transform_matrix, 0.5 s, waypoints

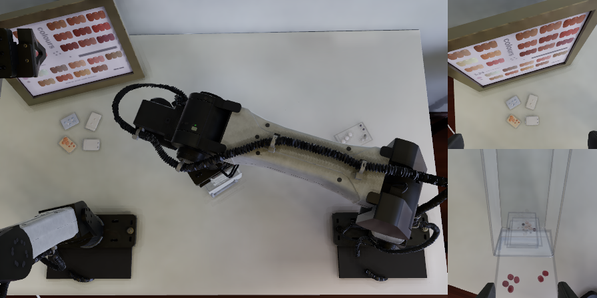R 122 31 153, -2 -3 -100, 53 -85 1, 47. L 278 350 296, 44 -3 -90, -3 -100 1, 93. Camera 2 0 851, 20 2 -98, -1 -100 -3
right matrix: 0.848 0.529 -0.020 0.122 0.529 -0.848 -0.026 0.031 -0.031 0.012 -0.999 0.153; gripper: 0.047
left matrix: 0.898 -0.034 0.438 0.278 -0.024 -0.999 -0.028 0.350 0.438 0.014 -0.899 0.296; gripper: 0.093

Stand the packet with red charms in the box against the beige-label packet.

right matrix: 0.836 0.518 -0.181 0.124 0.505 -0.856 -0.113 0.036 -0.213 0.003 -0.977 0.098; gripper: 0.041
left matrix: 0.899 -0.033 0.437 0.278 -0.023 -0.999 -0.028 0.350 0.437 0.015 -0.899 0.296; gripper: 0.094
